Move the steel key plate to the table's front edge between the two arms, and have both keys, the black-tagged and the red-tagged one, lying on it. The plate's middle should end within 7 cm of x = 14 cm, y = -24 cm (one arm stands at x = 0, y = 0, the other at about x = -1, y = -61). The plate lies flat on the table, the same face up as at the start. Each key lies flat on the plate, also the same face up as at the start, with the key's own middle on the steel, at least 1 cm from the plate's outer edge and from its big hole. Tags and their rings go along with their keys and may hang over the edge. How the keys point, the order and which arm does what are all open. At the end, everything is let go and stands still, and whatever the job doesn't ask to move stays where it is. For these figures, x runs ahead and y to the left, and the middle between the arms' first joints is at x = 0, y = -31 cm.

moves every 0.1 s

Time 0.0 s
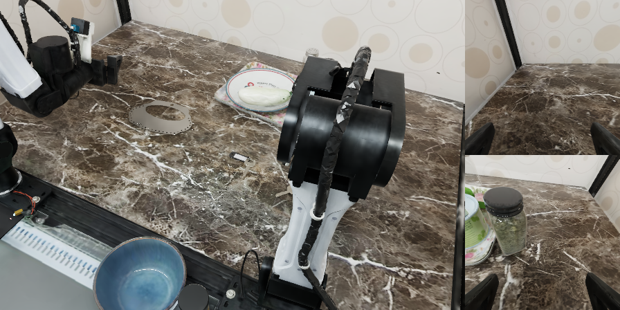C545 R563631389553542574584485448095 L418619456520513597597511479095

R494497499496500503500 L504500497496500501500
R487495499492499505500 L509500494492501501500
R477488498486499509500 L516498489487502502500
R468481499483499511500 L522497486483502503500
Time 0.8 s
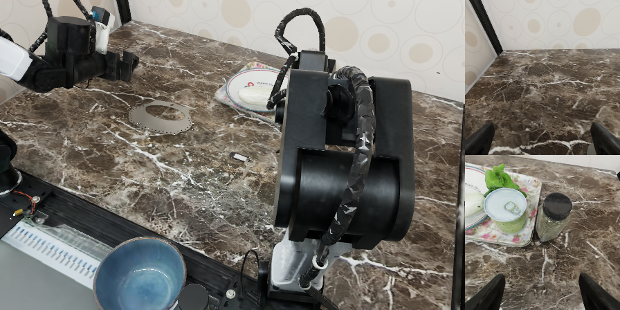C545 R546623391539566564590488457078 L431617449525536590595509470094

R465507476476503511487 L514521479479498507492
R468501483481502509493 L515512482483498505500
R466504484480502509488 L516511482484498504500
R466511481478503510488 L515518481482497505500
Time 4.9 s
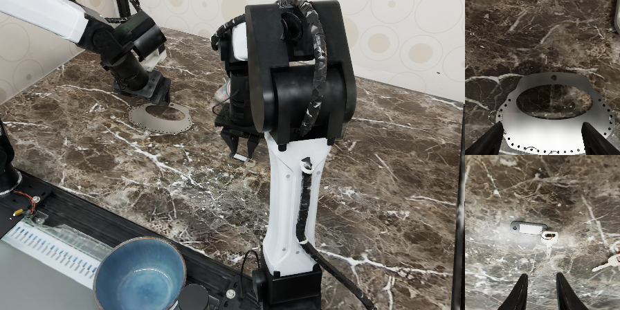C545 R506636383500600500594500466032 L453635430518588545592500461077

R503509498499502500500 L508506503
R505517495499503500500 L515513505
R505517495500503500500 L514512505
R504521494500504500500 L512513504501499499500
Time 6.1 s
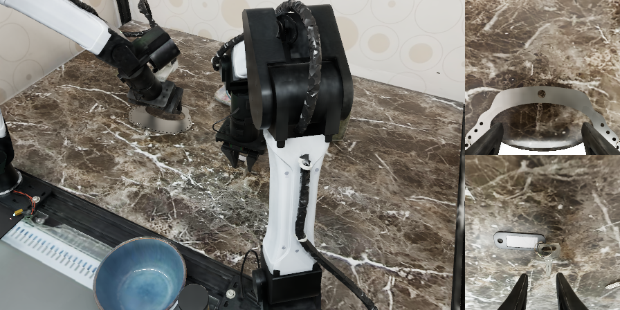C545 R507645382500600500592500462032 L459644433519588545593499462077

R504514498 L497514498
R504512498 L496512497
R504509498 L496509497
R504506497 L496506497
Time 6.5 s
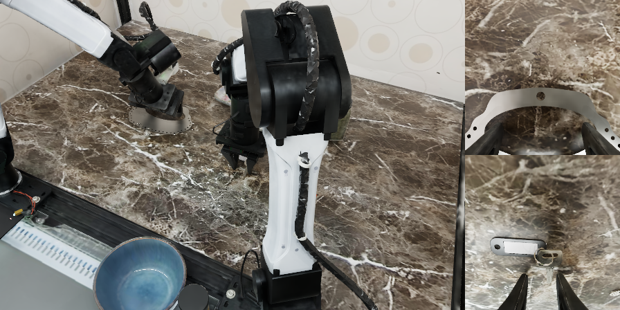C545 R507647382500600500592500462032 L459646433519587545593499462077

R504506497 L496506497
R504506496 L495506496
R504506496 L495506496
R504506496 L495506496
R504506496 L495506496
R504506496 L495506496
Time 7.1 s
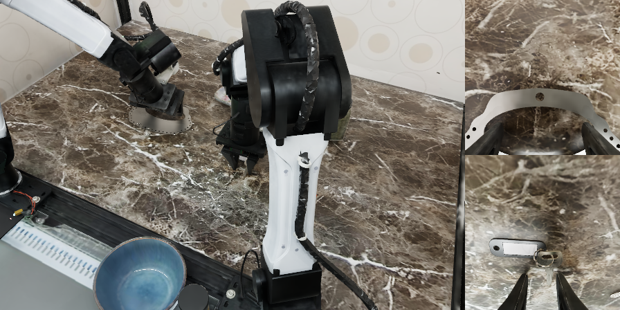C545 R507647382500600500592500462032 L459646433519587545593499462077

R504504496 L494506496
R503503498 L495505497
R503503498 L496503499
R503503497 L496503499
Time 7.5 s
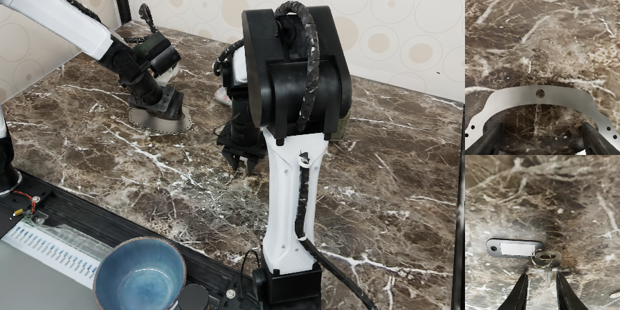C545 R507647382500600500592500461032 L459647432519587545593500462077

R503503498 L496503499
R502503497 L496503499
R502503498 L496503499
R502503498 L496503499
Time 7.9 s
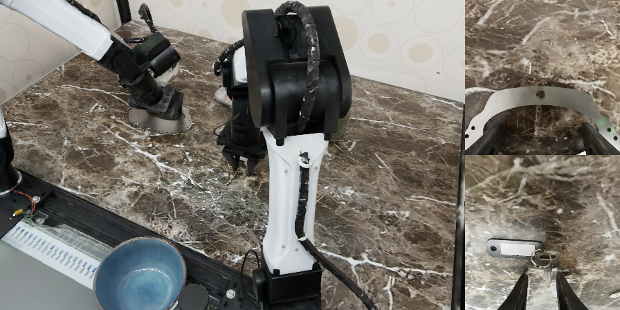C545 R507647382500600500592500461032 L459647433519587546593500462077

R502503498 L496503498
R502503498 L497503498
R502503498 L497503498
R502503498 L497503498
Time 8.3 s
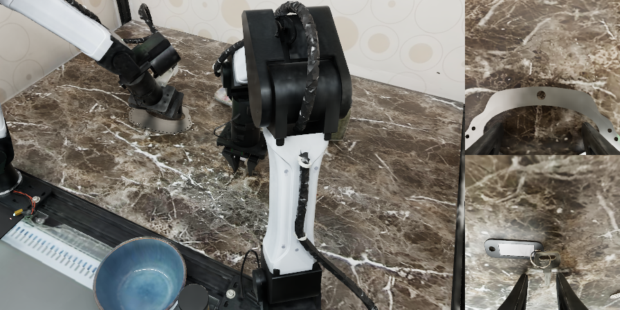C545 R507648381500600500592500461032 L459647433519587546593500462077

R502502498 L497503498
R501501499 L497503498
L497503498
L497502498
L497502497
L497502497
L497502497
L497502498
L497503497
L498502497
L498502497
R501503499499500500495 L497504498499500502508
R501505499499500500495 L497505498499500502508
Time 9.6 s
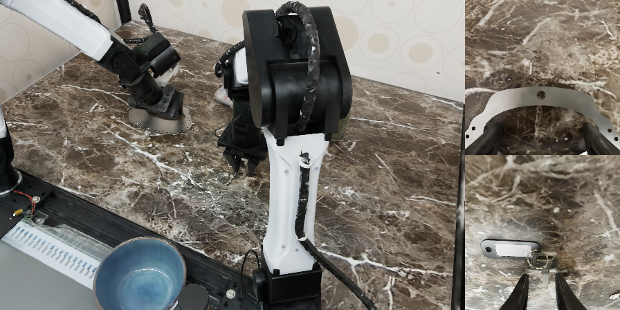C545 R508648381500600500592500460029 L459647433519587546593500462082

R500505500499500500492 L496505492499500502505
R499505500500500500492 L496505486
R499505500499500500492 L494505474
R499505499499500500492 L494504462
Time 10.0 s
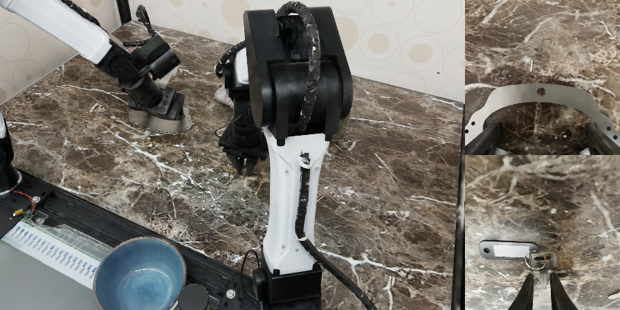C545 R508648381500600500592500460018 L459647430519585549593500464084

R499505499499500500492 L493504451496501502500
R498505499499499500493 L492504447496501502500
R498505499499499500494 L491504459496500503500
R498505499499499500495 L489504458496499503500
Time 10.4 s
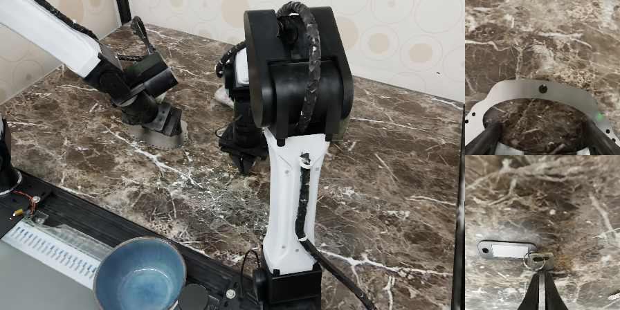C545 R508648381500600500592500460007 L459647417520585549593500462084

R498505499499499500495 L489504457496499503500
R498505499499499500495 L488504460496499503500
R498499499498499500495 L488504458495499503500
R498493498498499500495 L487503456496499503500
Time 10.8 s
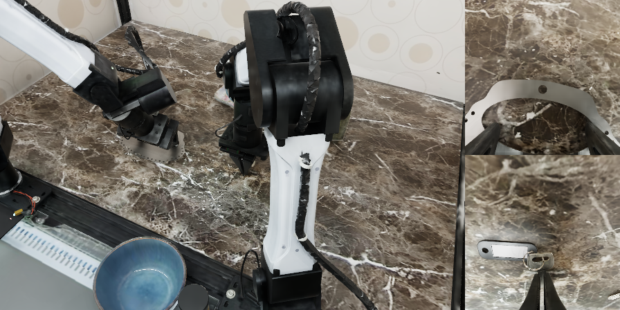C545 R508648381500600500592500460006 L458647406520585550593500463084

R498491499499499500506 L488503461496499503500
R498480499 L487503458496499503500
R498469498 L487503458496498503500
R497468500 L487503463496499503500
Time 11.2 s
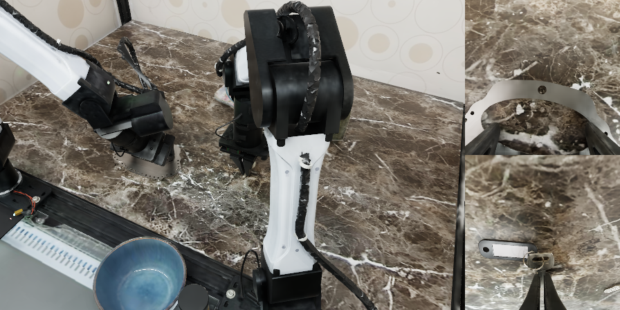C545 R509647380501600497592498460006 L457647396520584550593500462084

R493459496502496501500 L487503465495499503500
R490452488502493501500 L487503468495498503500
R490455487502492501500 L488503471495499503500
R485464478502488501500 L490503474495499503500
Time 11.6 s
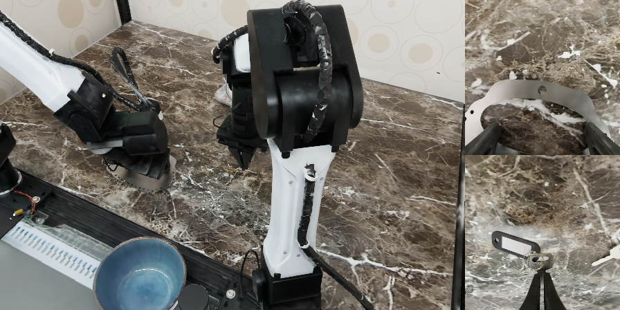C545 R507638377501600498593498463006 L456647387520584550593500462084

R483474470502485501500 L491503478495499503500
R484482468501485501500 L492503481495499503500
R485486466500482501500 L493494485495500503511
R485488468501480501500 L495485489495500503511
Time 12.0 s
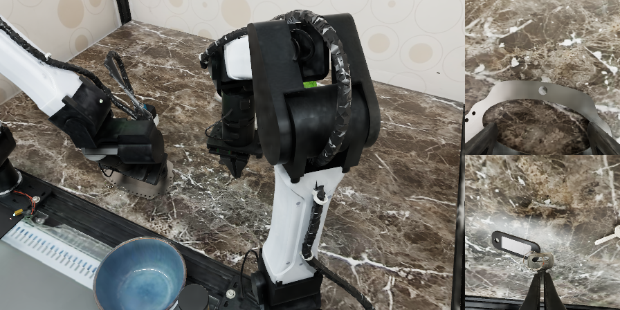C545 R503635367501600498597499476006 L454646383519584550593501463091

R486489473501481501500 L495471493495500503506
R489488479502484501500 L495459497495500502500
R492488488502487501500 L499451501497500498500
R488490494502491501500 L492457513499501497500
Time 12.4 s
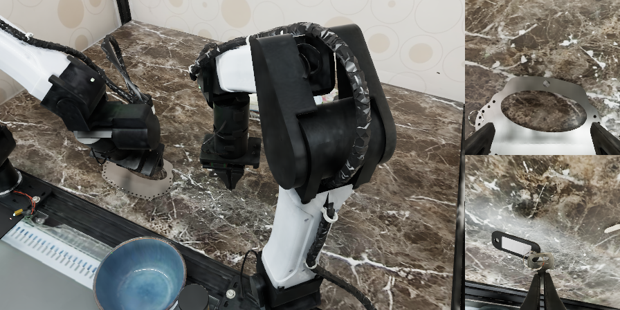C545 R500634360501600498599499489006 L452638382517587546593501463094

R483490499502493501500 L481469524
R479491502502495501500 L474476532
R484491504502498501500 L481484523500503501500
R477491509 L483487522500505501500
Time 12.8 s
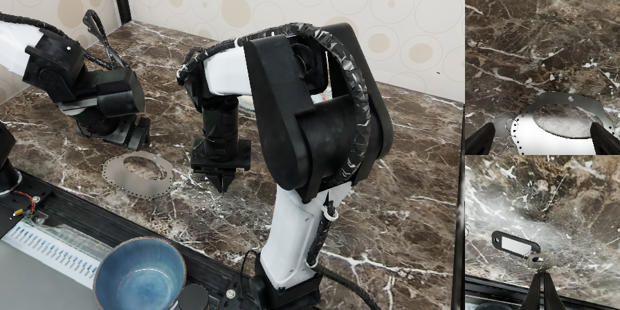C545 R496635359501600497600498494006 L445632391516587546594501466094

R469490513 L483489524500506500500
R459489515503499501500 L478489531500506499500
R467489513503500502500 L487487524501506497500
R467490513503501502500 L490487523501507497500
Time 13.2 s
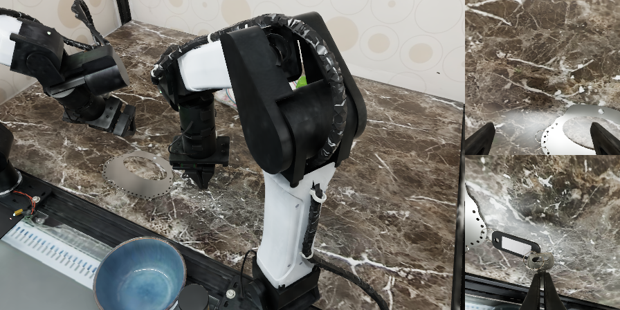C545 R486635361502600497600498496006 L435631400513588545594503466094

R465490513503502502500 L490488525501508497500
R456491514 L484488533501507497500
R464491511 L491487525502507496500
R465490510 L494486525502509496500
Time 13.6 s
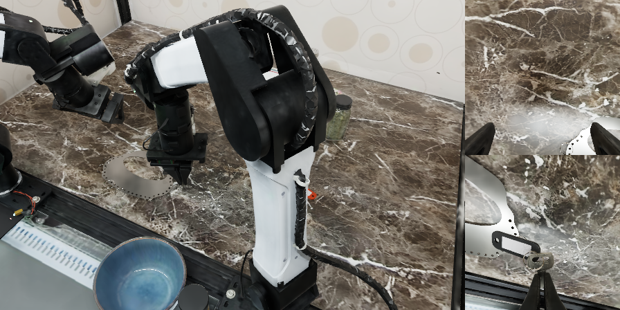C545 R476636364502600498600498495006 L428630409513589544594503466094

R464490511 L493486527502509496500
R456490512 L486485535503507495500
R465491509 L493486527504508495500
R467491507 L495485527504510495500
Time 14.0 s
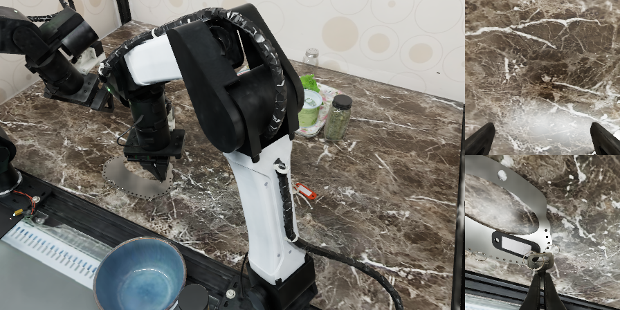C545 R465637368501600499600499495006 L421630417513590542594503466094

R466491506 L494485530504510495500
R459491508 L488483537505508495500
R467491505 L495483531506509496500
R473490503 L501480530507510495500
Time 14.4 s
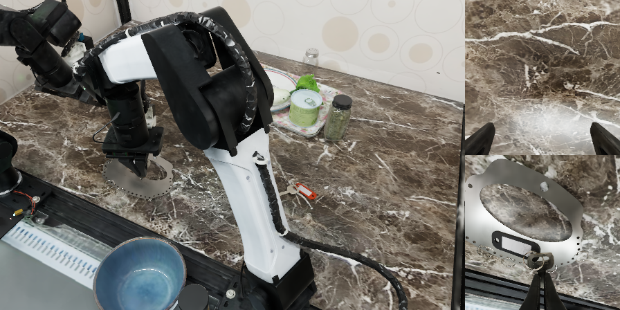C545 R455637370500600500600500495006 L413631424513591539594502465094

R478490502 L503477531508510495500
R476490503 L501476533508508494500
R477491502 L501477532508507495500
R481491501 L504478528508507495500
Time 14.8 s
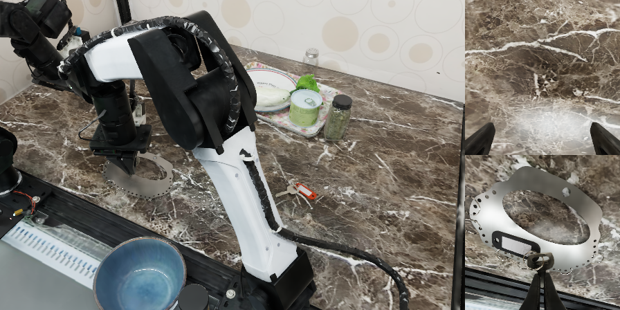C545 R449637372500600500600499494006 L409630429515591538592501462094

R488490499 L507479523509506495500
R489490499 L507479522509505495500
R489490499 L506479521509504495500
R487491500 L504479523509504496500
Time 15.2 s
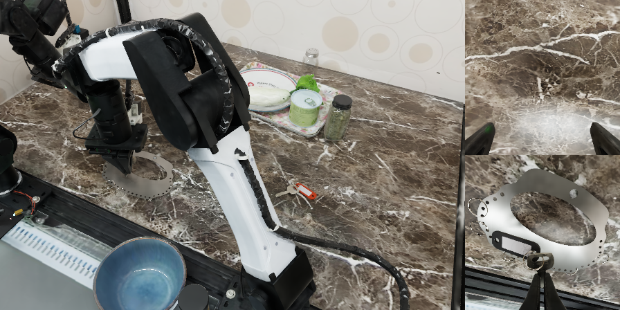C545 R448637373501600499600499493006 L409630431516591538592500460094

R486491500 L504478524509504496500
R487491499 L504478524509504496500
R487491499 L505478523509503496500
R490490498 L506479521509503496500
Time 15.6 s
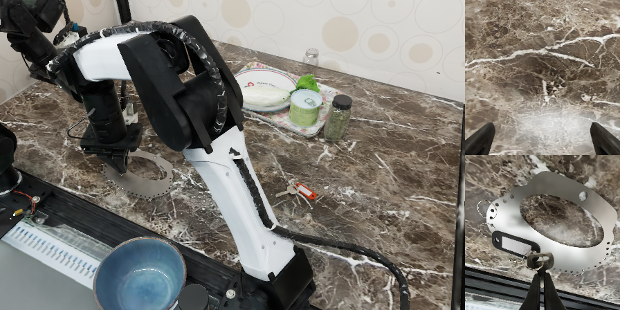C545 R445638373501600499600499493006 L407629433517591537591500459094

R492490498 L508479519509503496500
R494490498 L508479518509503496500
R494491498 L508479517509503496500
R494491498 L508479517509502496500
